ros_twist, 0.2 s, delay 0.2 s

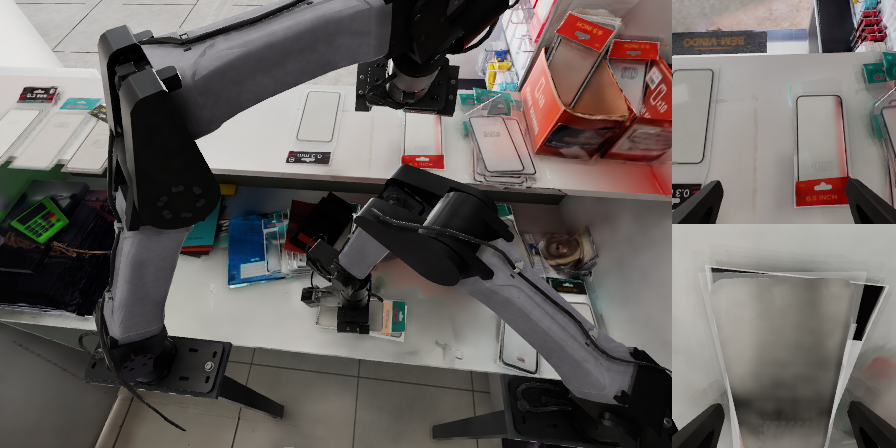R 190 23 23, 0 0 -100, 100 3 0, 91. L 390 -33 454, 62 1 -79, -1 -100 -2, 91. Camera -71 0 804, 53 10 -84, 12 -99 -5

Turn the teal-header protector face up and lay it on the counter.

right_twist: {linear: {x: 0.002, y: 0.001, z: 0.003}, angular: {x: 0.00, y: 0.00, z: 0.00}}
right_gripper: {position: 0.092}
left_twist: {linear: {x: 0.000, y: 0.000, z: 0.000}, angular: {x: 0.00, y: 0.00, z: 0.00}}
left_gripper: {position: 0.092}
